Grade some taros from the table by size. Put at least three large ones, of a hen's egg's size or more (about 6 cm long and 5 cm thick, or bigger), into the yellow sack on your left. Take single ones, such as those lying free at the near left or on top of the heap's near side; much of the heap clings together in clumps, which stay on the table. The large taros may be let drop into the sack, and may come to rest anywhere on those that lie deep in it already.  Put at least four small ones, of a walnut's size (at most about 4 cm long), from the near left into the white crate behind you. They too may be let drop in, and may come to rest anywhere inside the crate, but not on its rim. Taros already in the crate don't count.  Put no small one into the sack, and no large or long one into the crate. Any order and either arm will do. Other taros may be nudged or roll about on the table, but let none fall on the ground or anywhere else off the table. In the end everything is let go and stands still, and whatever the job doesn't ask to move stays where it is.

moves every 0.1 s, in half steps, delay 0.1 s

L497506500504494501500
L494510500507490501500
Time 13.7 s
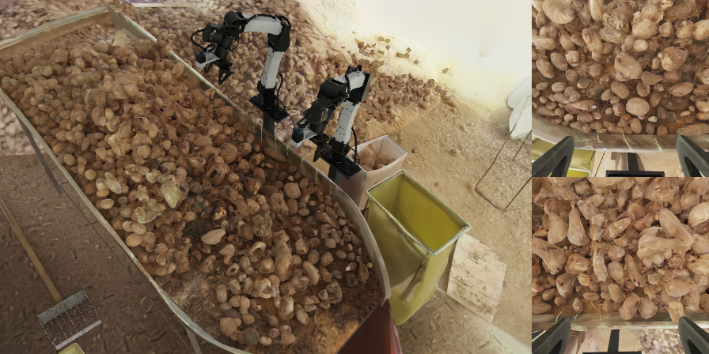C552 R440809621464588469436501577094 L532812517465589470433498574094

L492522501516478503500
L489534501523468504500
L483548504530454505500
L480554504534444506500
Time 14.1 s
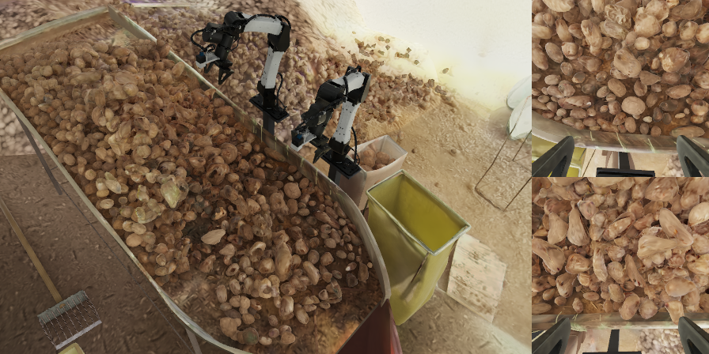C552 R440809621464588469436501577094 L531815517467590473426492567094

L478560504537434506474
L476562503539426504474
L478564504537420503486
L478566507534418501500
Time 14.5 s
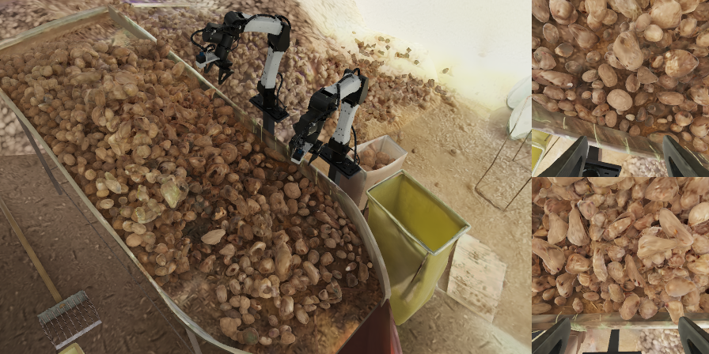C552 R440809621464588469436501577094 L528825519473595483410482540069

L484568510533416499500
L485568511531414495500
L487570512528414492500
L488574514526412491500
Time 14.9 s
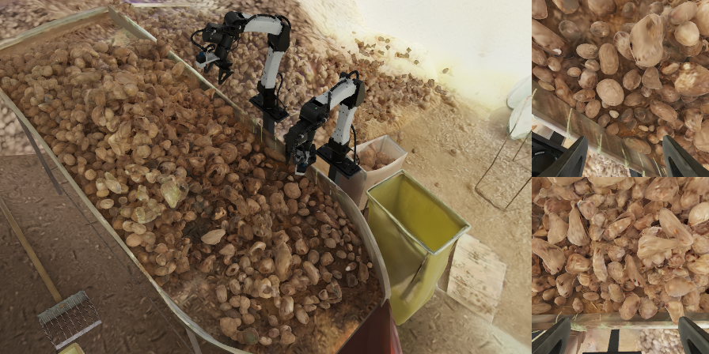C552 R440809621464588469436501577094 L525836521481598490402481500069

L493578518523412489500
L494580519522412484500
L497580519517418483500
L500580518514422483500
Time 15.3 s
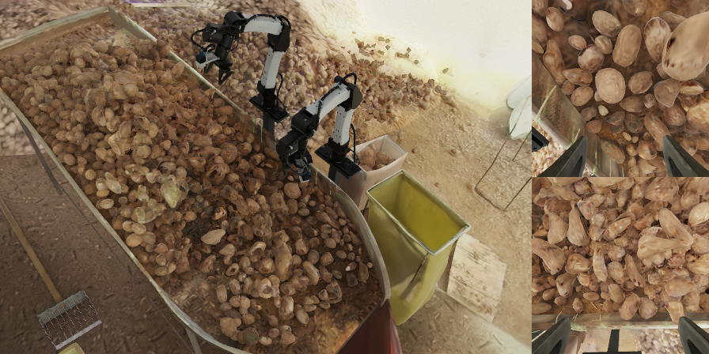C552 R440809621464588469436501577094 L523848525490599497409489460069

L505578518510434485500
L507574517508444485500
L508562512504460490500
L508550507499472492500
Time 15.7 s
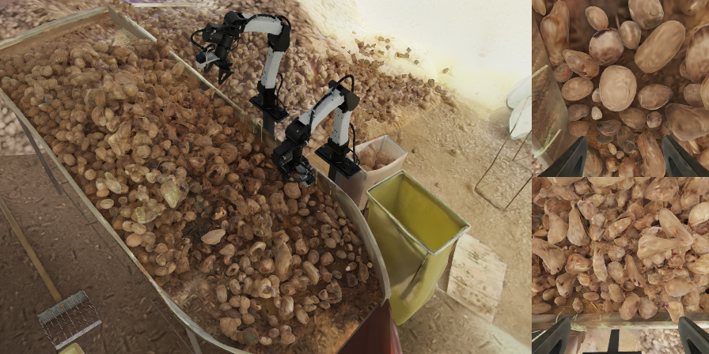C552 R440809621464588469436501577094 L523860528496600501424498434069

L506530502500482494500
L504514501500490494500
L506508502500494494500
L510508506501496493500
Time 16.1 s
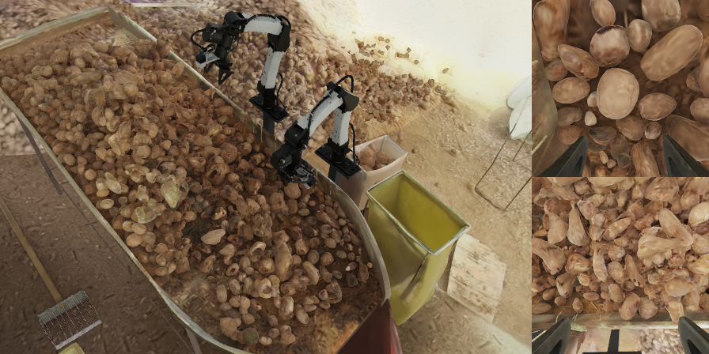C552 R440809621464588469436501577094 L522864527496600500430497428069

L512506508502498491500
L513506509502498491500
L512506508502498491500
L512506508504498493500
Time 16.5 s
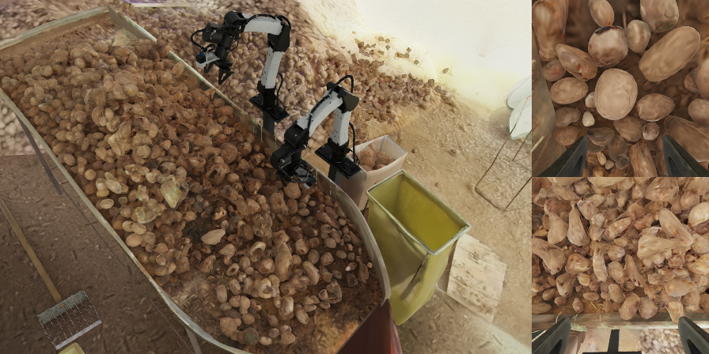C552 R440809621464588469436501577094 L522865527497600499431497428069

L512504508504500493500
L511502509504500495500
L509500508
L506500505
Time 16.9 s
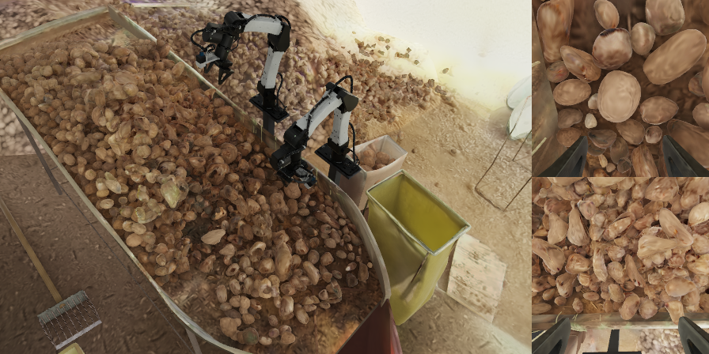C552 R440809621464588469436501577094 L523865528499600500431499427069

L503498503
hold
hold
hold
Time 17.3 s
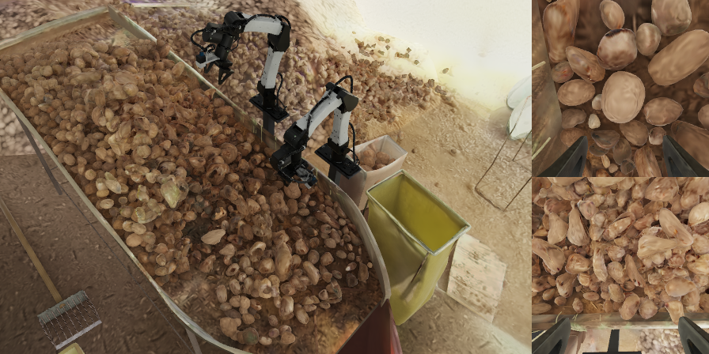C552 R440809621464588469436501577094 L524865528500600501431500427069

hold
L500510500
L504524501
L503534500
L494536492
L485532484493502508500
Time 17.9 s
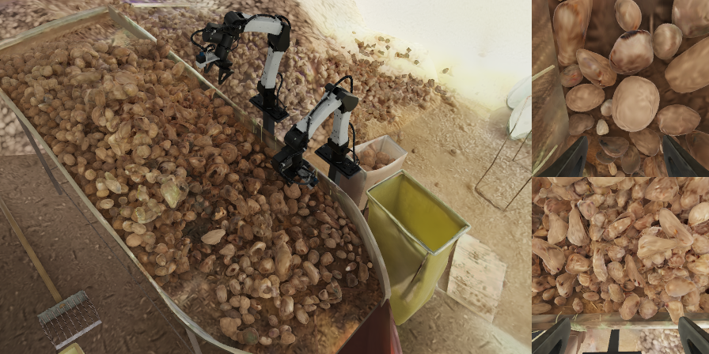C552 R440809621464588469436501577094 L527869531503600503432505427069

L480530483493502508500
L482530484493502508500
L483528483495500506500
L485526484495500506500
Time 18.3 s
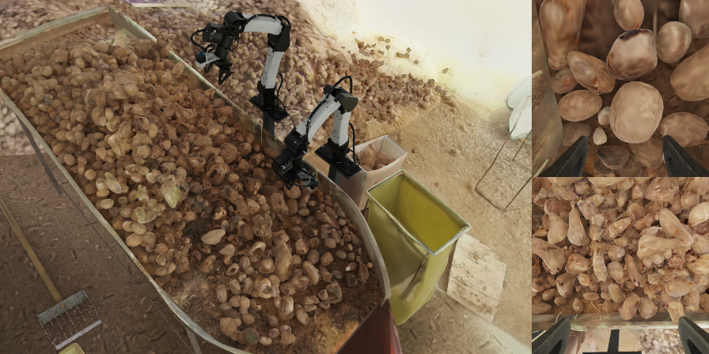C552 R440809621464588469436501577094 L527873531503600503431504427069

L483524483495500506500
L486524485495500506500
L486524485495500506500
L486522485495500506500
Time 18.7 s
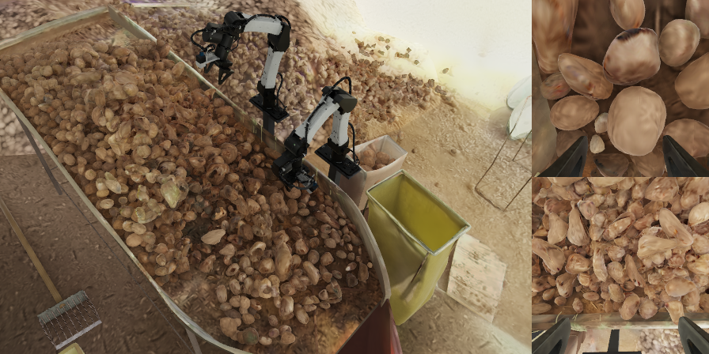C552 R440809621464588469436501577094 L526877531502600503431504427069

L486522485495502506500
L486520485495502506500
L488520487496500505500
L489518488
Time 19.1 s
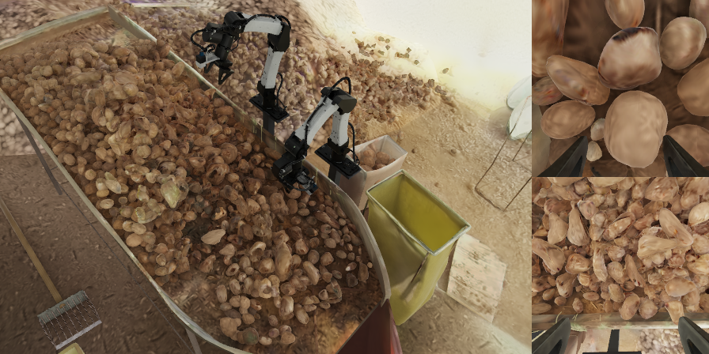C552 R440809621464588469436501577094 L526879530501600502431502427069

L491516489
L491512489497500503460
L492510491497502503460
L498508496500502500460
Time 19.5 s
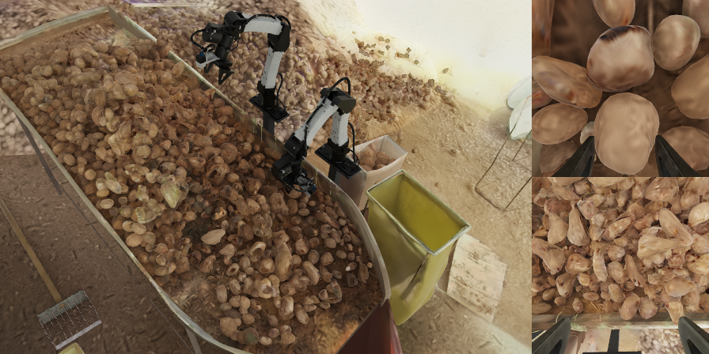C552 R440809621464588469436501577094 L525880529500600501431501427054

L498510496500500500460
L498510496500500500460
L497508497
L497508497
L497508497
L497508497
L497508497
L495492496
L494476495
L494442492
L495406490
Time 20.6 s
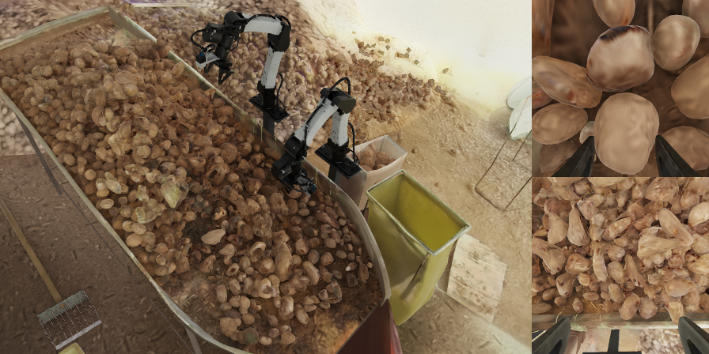C552 R440809621464588469436501577094 L525879529501600501431501427055

L505364476497498503490
L520336465497496503490
L564342439497490503490
L598358421499486502490
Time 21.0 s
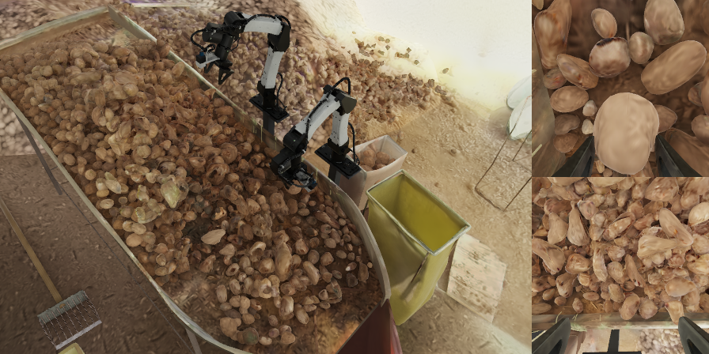C552 R440809621464588469436501577094 L524864523500600501433500425055

L631394418501484498490
L639418417503486500490
L642444422503490500490
L644460424503492500490
